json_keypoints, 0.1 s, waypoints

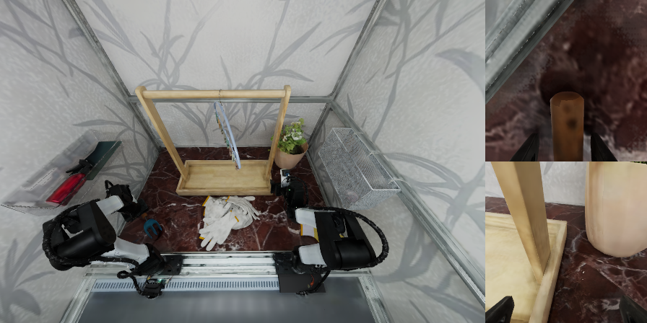R 378 -272 109, 91 13 -38, 16 -99 3, 92. L 233 484 19, 18 18 -97, 68 -73 -1, 43. Camera -48 -58 798, 63 -1 -77, -1 -100 0
{"right": {"points": [268.6, -288.7, 154.8, 369.4, -217.0, 107.0, 387.2, -327.9, 110.5]}, "left": {"points": [211.2, 461.6, 134.8, 254.4, 460.8, 18.6, 211.6, 506.4, 19.2]}}

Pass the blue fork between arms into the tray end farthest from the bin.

{"right": {"points": [268.7, -288.7, 154.8, 369.4, -217.0, 107.1, 387.2, -327.9, 110.5]}, "left": {"points": [211.7, 462.3, 135.1, 252.9, 462.7, 18.8, 213.1, 504.1, 19.1]}}
